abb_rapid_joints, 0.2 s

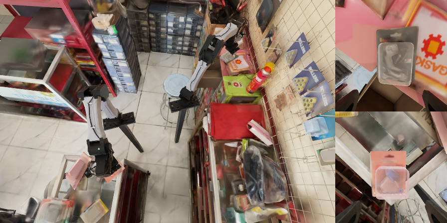R joints -8 86 63 -57 13 53, 282 -304 388, 12 -24 -96, -88 -47 1, 92. L joints 124 125 118 -68 3 13, -266 637 416, -11 24 -96, 94 34 -2, 91. Camera 466 -26 1313, -39 11 -91, 28 96 0
T_ROB_R: MoveAbsJ [-7.9,86.0,63.3,-57.5,13.4,52.7], vmax, fine, tool0;
T_ROB_R: g_MoveTo 92.0;
T_ROB_L: MoveAbsJ [124.2,124.7,118.5,-68.0,3.3,13.4], vmax, fine, tool0;
T_ROB_L: g_MoveTo 90.8;

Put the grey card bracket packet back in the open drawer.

T_ROB_L: MoveAbsJ [124.2,127.4,120.7,-69.4,4.1,14.7], vmax, fine, tool0;
T_ROB_L: g_MoveTo 92.0;
